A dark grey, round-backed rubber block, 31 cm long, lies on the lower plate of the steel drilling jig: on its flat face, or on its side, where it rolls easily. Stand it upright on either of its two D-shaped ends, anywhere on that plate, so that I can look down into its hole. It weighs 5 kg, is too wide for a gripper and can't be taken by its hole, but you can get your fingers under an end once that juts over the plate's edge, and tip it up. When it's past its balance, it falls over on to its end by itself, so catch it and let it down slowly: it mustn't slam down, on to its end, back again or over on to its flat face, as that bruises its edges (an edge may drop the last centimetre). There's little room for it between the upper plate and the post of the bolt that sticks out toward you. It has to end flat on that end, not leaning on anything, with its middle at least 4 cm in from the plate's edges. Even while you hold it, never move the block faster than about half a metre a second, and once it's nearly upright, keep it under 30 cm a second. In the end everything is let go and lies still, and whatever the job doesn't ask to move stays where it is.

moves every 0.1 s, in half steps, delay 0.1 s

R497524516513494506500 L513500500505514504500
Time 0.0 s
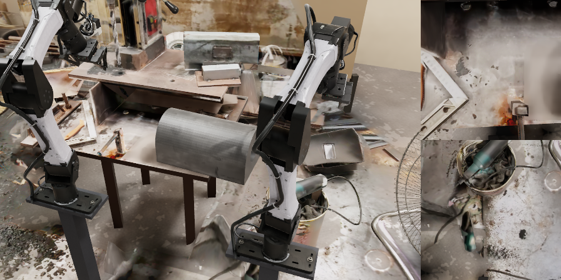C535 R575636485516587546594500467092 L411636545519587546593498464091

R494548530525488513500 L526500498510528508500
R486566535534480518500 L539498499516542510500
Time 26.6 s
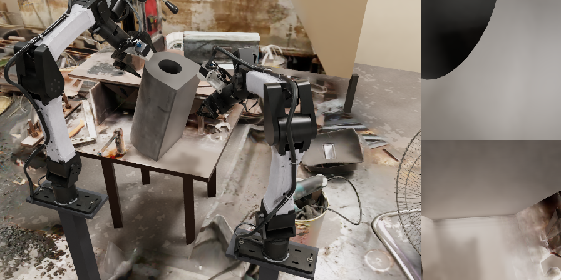C535 R499659520438561550557492582082 L454635546560577521447558438086

L474510514495496496500
L482510511494498494500
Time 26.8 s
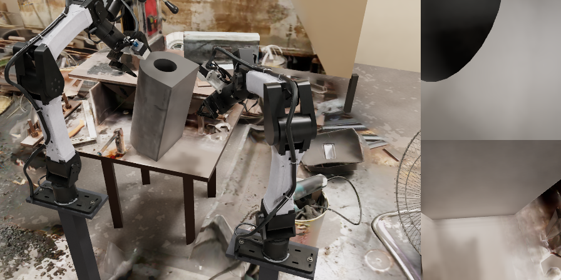C535 R499659520438561550557492582082 L450635548559578522449557435086

L489510507494502494500
L494510504494504492500
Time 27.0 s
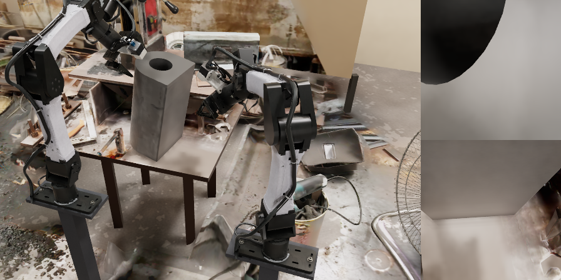C535 R499659520438561550557492582082 L447636550557578523451556433086

L497510503495506490500
L499508502493508489500
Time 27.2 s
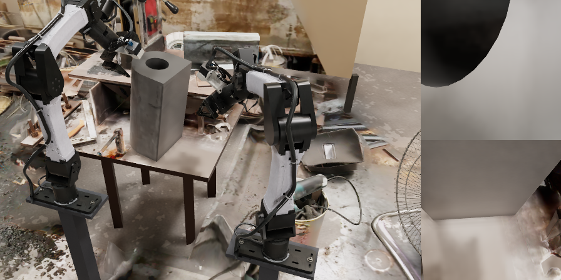C535 R499659520438561549557492582082 L444637551556579524453555431086

L502508501494508487495
L506506500494510485495
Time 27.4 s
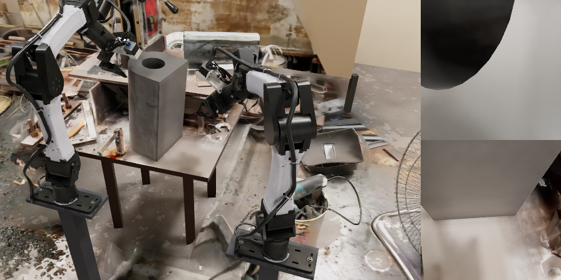C535 R499659520438561549557492582082 L441638553555579526455554429083

L510508497493512485500
L513506494493514483500
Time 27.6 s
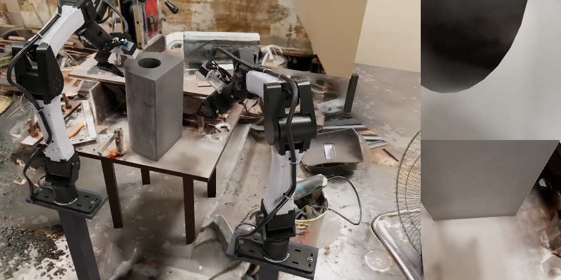C535 R499659520438561549557492582082 L438639555554580527457553427081

L515506494494516481500
L515506494493516478500
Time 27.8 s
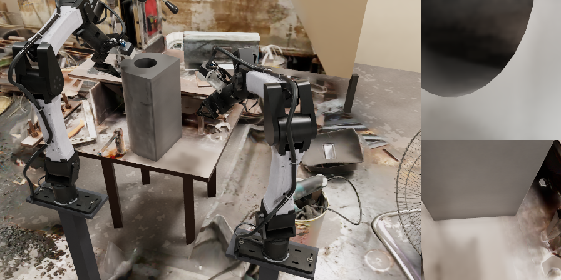C535 R499659520438561549557492582082 L435641556552581528459552425081

L517506493493518477500
L510510497493514478500
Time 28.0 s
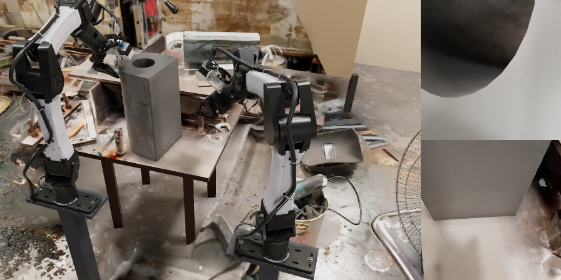C535 R499659520438561549557492582082 L435641556556579526460553425081

L504512501493512483500
L499514504494508487500
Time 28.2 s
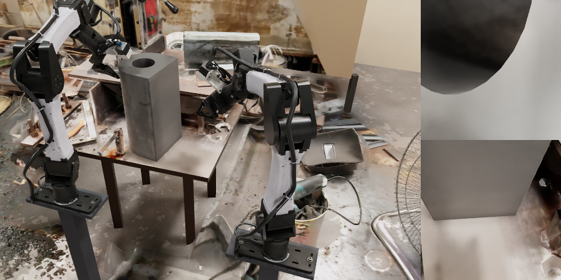C535 R499659520438561549557492582082 L435641556560577524460554426081

L492514506494506492500
L487514508496504494500
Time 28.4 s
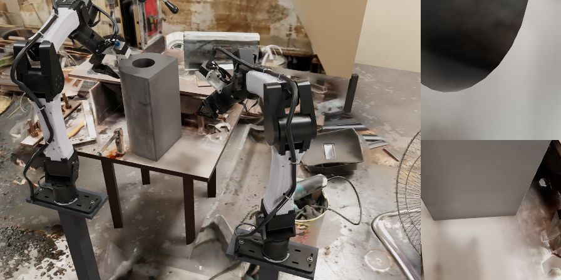C535 R499659520438561549557492582082 L435641556562575522460554426081

L483512511
L481512512
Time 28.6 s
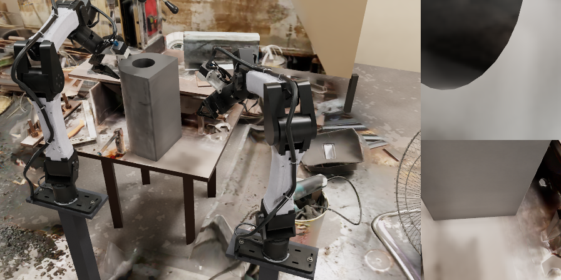C535 R499659520438561549557492582082 L435642556563575520460554426081

L480510516
L483506519
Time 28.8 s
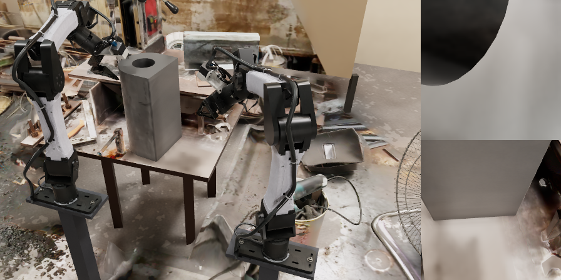C535 R499659520438561549557492582082 L434642556564575518459553426081

L485502520
L485500520504496501500
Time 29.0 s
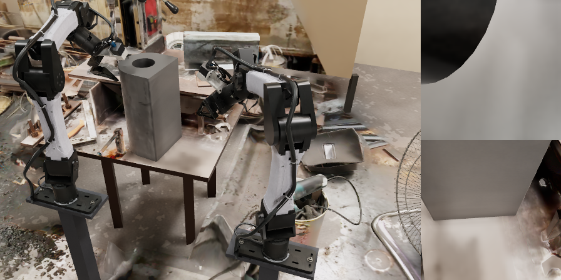C535 R499659520438561549557492582082 L434643555564575517459553426081

L484500522503494503500
L484498522504494501500
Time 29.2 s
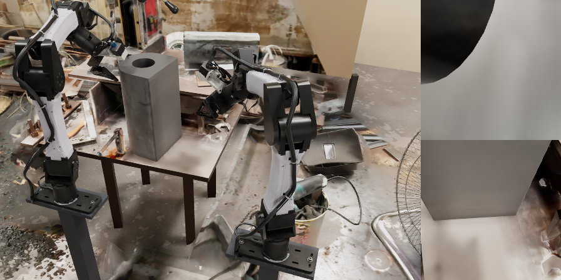C535 R499659520438561549557492582082 L434643555564575517459553426081

L484500522504494501500
L488500517503496503500
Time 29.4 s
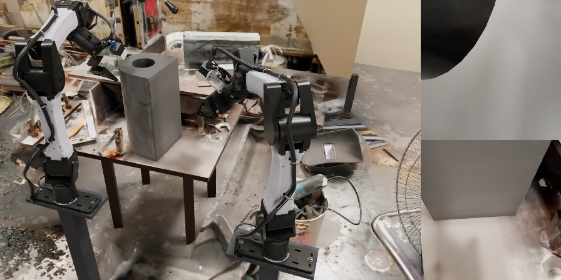C535 R499659520438561549557492582082 L433643556564575518460552425081

L494500513
L495500509
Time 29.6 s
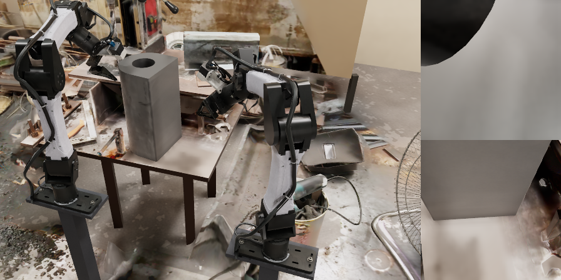C535 R499659520438561549557492582082 L433643557564575518460553425081

L495500507
L496500505
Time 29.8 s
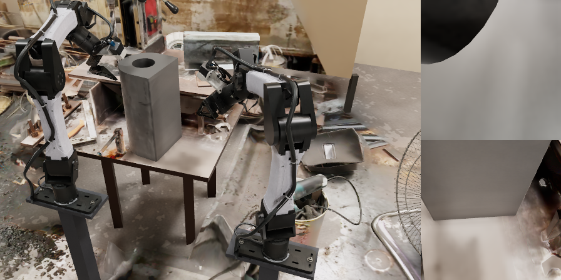C535 R499659520438561549557492582082 L433643557563575519460553425081

L497502503
hold
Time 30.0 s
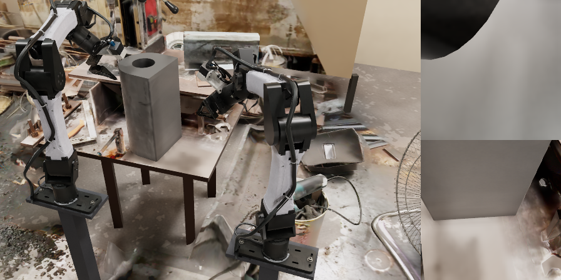C535 R499659520438561549557492582082 L432643558563575519460553425081

hold
hold
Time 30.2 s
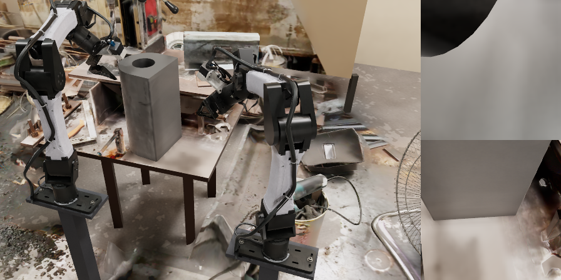C535 R499659520438561549557492582082 L432643558563575519460553425081

hold
R523492483 L479484488500488500500
R544486464 L458466479500476500500
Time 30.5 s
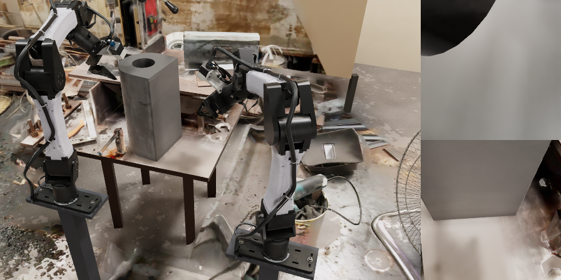C535 R500659519438562549557493582082 L432643558562576520460553425081

R537484473 L463468479501478498500
R533480473506498500500 L464460469501476498500
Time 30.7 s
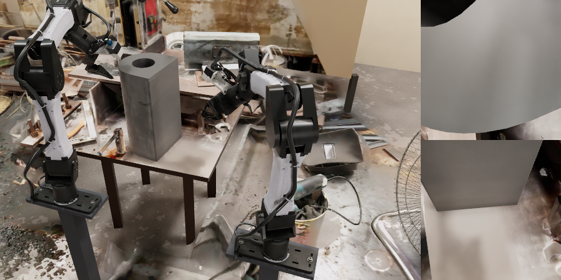C535 R505657516439562550559493580082 L427640558561576525465554423081

R531490471 L467462467499476497500
R538494471 L464466469496474499500
